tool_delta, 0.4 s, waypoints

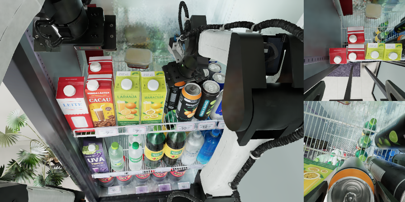R 119 514 500, -14 92 38, 93 0 36, 77. L -123 284 360, -4 87 50, 100 -1 9, 94. Camera 654, 5 79 62, 100 -6 0

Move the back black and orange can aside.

R516501484500506499469
